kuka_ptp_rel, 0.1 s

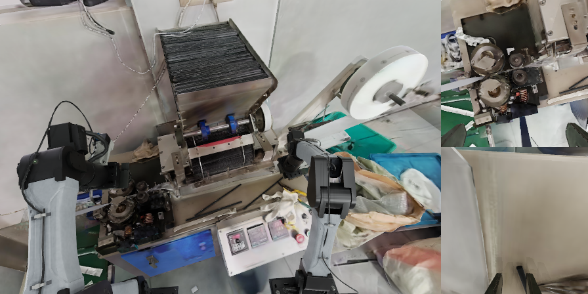R joints -7 122 87 -46 -4 65, 430 -299 25, 17 5 -98, -94 -30 -18, 24. L joints 13 78 98 -84 5 11, 277 302 313, 45 1 -90, 1 -100 0, 92. Camera -73 -6 832, 65 -2 -76, -6 -100 -3

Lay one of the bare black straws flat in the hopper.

R: PTP_REL {A1 -0.03, A2 0.50, A3 0.20, A4 -0.22, A5 0.01, A6 -0.02}
R: GRIP(24.2)
